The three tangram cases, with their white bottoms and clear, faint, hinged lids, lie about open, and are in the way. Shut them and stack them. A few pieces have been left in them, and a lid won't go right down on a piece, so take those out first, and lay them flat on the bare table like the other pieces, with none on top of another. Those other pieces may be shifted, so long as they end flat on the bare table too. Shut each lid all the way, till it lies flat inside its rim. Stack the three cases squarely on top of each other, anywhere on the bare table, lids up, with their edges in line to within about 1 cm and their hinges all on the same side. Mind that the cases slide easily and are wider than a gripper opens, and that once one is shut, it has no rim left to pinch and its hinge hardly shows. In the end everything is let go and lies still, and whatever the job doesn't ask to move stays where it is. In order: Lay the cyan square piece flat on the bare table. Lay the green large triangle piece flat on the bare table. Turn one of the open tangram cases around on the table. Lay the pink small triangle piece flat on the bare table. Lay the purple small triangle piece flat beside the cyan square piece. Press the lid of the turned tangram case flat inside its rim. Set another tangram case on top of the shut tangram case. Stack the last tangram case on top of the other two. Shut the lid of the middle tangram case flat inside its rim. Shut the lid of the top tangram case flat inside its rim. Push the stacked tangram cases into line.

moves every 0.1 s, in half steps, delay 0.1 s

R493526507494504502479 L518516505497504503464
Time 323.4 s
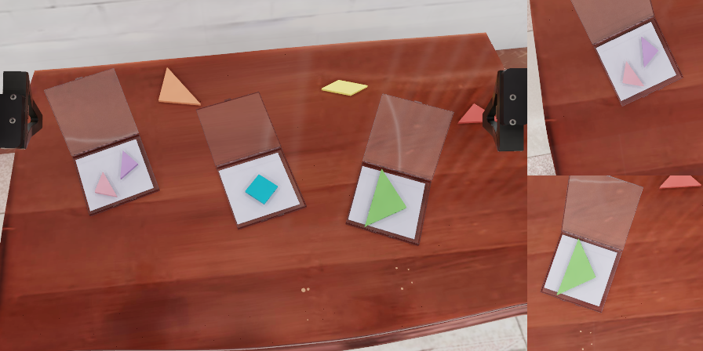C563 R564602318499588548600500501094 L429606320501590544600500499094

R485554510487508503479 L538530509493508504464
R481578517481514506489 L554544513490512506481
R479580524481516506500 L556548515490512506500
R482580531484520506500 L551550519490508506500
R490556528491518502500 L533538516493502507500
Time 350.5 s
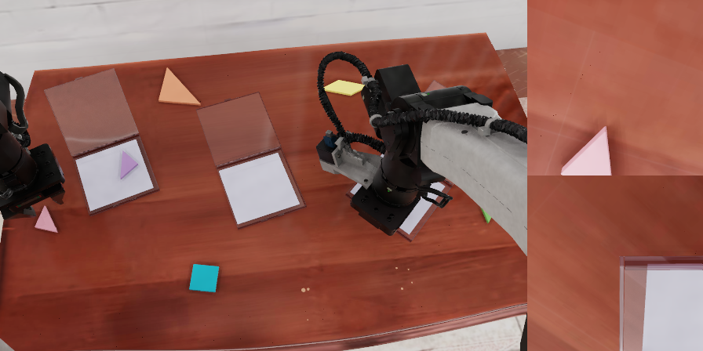C563 R539665318499600501566499575002 L417671325500600500587500549038

R481512506496542498499 L556462539499528499500
R480512507496542498499 L561468548497530500500
R480512507496544498499 L562480546494532500500
R481512509496542498499 L557490538492530499500
R481514506496544498499 L561488539492532499500
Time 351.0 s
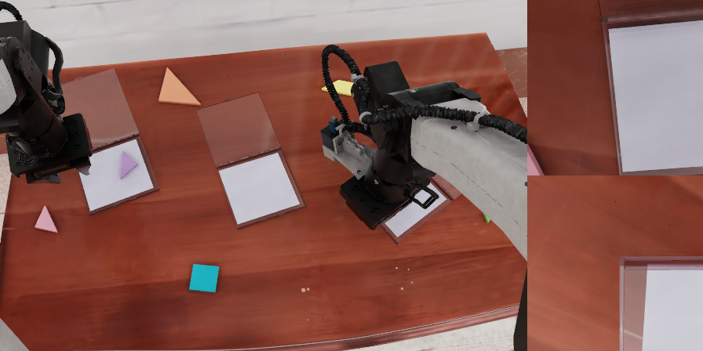C563 R536665319499600502582500558002 L428664335499600503595500531038

R481514506496546498499 L561484542492532499500
R481514506496540498499 L556486539493528501500
R480514510496546498499 L553488533493528501500
R478514511496550498499 L551490527492526499500
R475514511496556498499 L534494518492518499500
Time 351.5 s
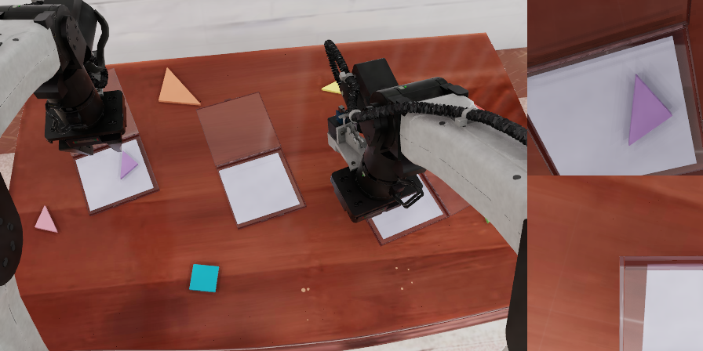C563 R533665321499600502593500537002 L439661345500600503599500513038

R474514510495560497499 L521498506493512501500
R474514510495562497499 L509502492492506499500
R475514508495562497499 L506502495493504501500
R477514507495562497499 L507502496493504501500
R478516506495562497499 L506502498494502500500
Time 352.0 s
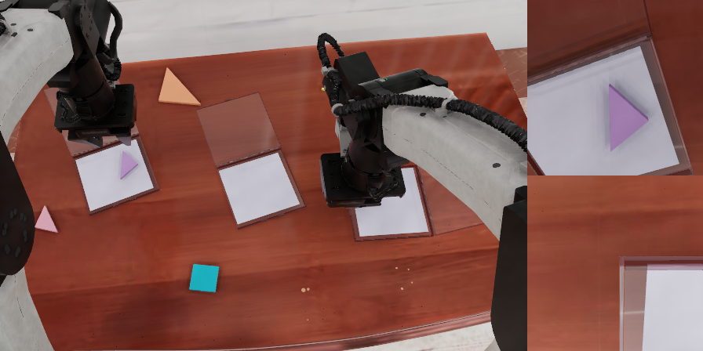C563 R529665323498600502600501505002 L442661347500600502600500507038

R477518507495562497499 L507502499
R477518507495562497499 L504502499
R475522508495562497499
R475524508495562497499
R481538506493552495499
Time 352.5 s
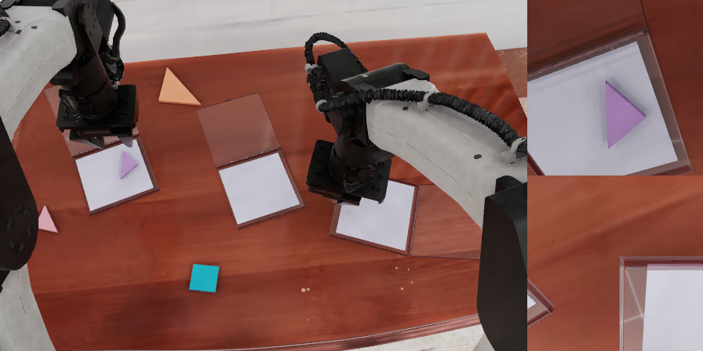C563 R524666325498600502596502470002 L442661346500600500600500506038

R487546503495540494499
R491550505496528496499
R491544508500520497499
R491544508502514496499
R493546504502510496499
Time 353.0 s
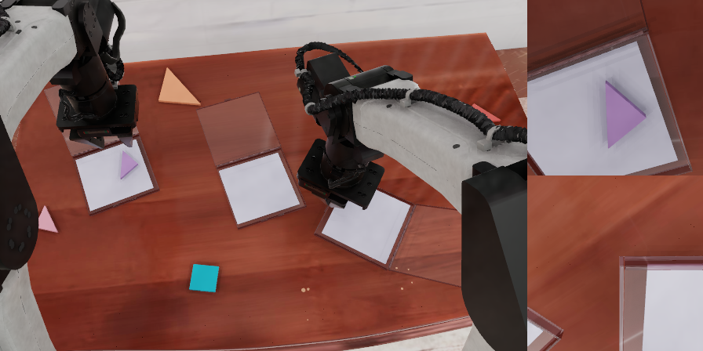C563 R523669326499600500588501453002 L442661346500600499600500506038

R496552498499506496499
R499554496498504494499
R499554496498504494499
R499548496498504494499
R499542496498504494499
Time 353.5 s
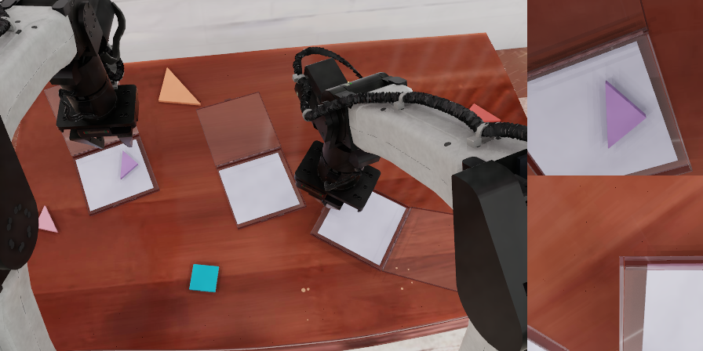C563 R522672327498600501587502451002 L442661346500600499600500506038

R500536494498504494499
R500534494498504494499
R502534493498502494499
R501534492498502494499
R501530492496502496499
